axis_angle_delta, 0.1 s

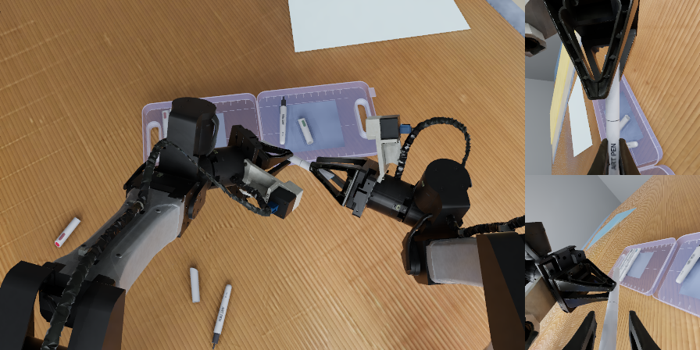R 369 -98 121, 56 83 -8, 55 -44 -71, 31. L 393 -44 114, 27 -84 -46, -52 28 -81, 11. Camera 76 22 798, 39 -4 -92, -10 -99 0

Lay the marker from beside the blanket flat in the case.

right position: -1.4 -2.2 -0.7; rotation: -0.27 0.82 -0.50 3.0; gripper: 3.2
left position: 0.9 0.4 0.0; rotation: 0.14 0.38 0.91 3.2; gripper: 0.0
